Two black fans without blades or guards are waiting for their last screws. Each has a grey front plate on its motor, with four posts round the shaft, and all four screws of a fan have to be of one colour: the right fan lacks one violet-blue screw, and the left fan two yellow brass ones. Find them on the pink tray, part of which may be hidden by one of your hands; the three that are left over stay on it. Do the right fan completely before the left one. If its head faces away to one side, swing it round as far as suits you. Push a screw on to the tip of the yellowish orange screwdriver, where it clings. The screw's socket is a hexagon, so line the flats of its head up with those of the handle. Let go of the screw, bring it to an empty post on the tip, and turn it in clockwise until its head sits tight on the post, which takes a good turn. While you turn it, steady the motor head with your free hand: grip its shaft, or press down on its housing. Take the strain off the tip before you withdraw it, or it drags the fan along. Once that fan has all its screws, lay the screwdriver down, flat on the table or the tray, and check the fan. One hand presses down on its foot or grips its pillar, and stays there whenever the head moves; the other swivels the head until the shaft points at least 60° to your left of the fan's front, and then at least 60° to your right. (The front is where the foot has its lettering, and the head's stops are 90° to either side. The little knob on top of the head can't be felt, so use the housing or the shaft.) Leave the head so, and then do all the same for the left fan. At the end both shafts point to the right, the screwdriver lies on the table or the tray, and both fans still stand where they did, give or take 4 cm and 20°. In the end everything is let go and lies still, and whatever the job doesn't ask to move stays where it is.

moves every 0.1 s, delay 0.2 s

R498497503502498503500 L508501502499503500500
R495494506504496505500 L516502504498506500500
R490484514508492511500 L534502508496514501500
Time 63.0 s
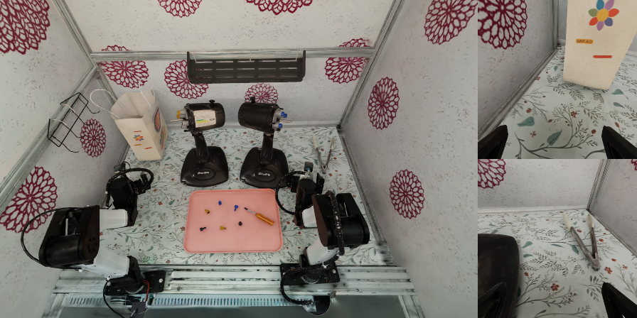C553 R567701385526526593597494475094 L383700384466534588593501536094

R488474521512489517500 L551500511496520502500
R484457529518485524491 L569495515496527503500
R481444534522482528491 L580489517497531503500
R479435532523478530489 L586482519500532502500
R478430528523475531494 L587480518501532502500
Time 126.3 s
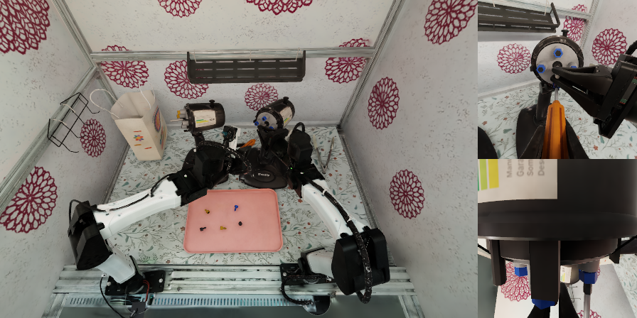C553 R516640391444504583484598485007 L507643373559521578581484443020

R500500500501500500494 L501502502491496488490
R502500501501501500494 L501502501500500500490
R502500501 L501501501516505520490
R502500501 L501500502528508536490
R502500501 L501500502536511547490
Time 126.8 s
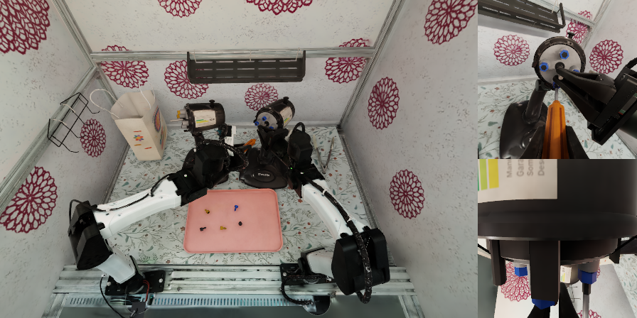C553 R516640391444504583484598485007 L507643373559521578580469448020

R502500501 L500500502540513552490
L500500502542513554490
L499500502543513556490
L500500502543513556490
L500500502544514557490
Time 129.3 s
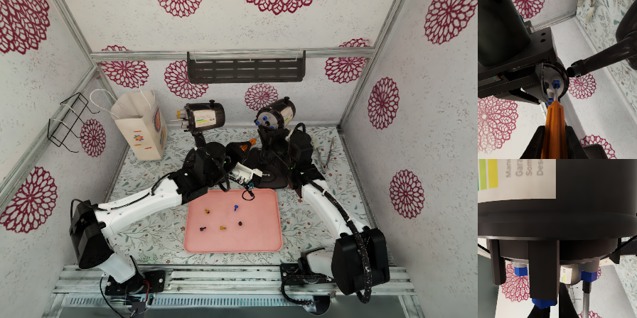C553 R516640392445503583483598486007 L507643374559521578460591507020

L504502500479492473490
L502502500484494479490
L500502498489496487490
L499502497492497491490
L497501494495498494490
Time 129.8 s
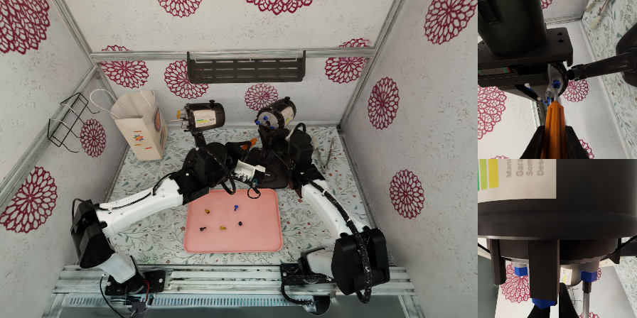C553 R517640392445503584483598486007 L507643374559521578475597493020

L495500492497499497490
L493500490497500497490
L492499488497500497490
L492499489497500497490
L493499490497500497490
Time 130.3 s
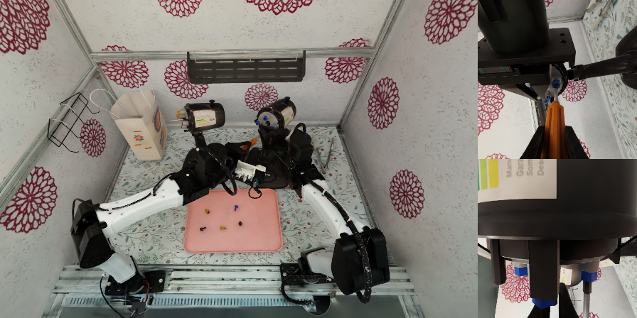C553 R517640392445503584483598486007 L507643374558521579477597492020

L495499491497500496490
L495500491496501496490
L496499490496501496490
L496498490497501496490
L497497492497501496490
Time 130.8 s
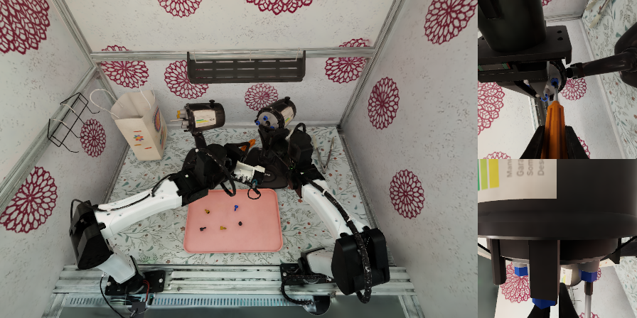C553 R517640392445503584483598486007 L506644373557521579476597492020

L498499495497500497490
L500502498497500498490
L501504499
L501504499
L501503500
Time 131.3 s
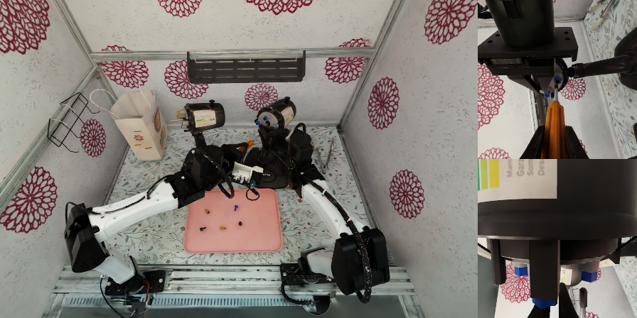C553 R517640392445503584483598486007 L505642371558520579480597489020

L501502500
hold
hold
hold
hold
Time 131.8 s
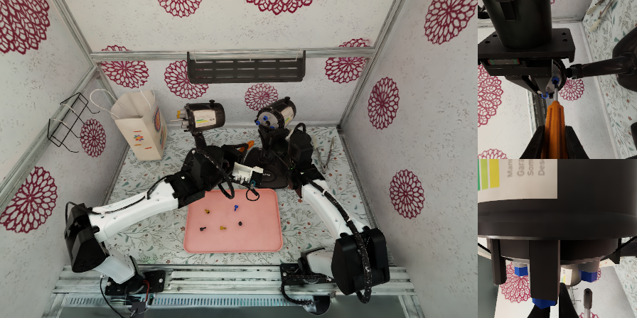C553 R517640392445503584483598486007 L505643371558521579480597488020

L496500496501500501508
L492499491
L483496479500499500500
L476488470
L484498472491494490500
L497512480482490483500
L512536491473485477500
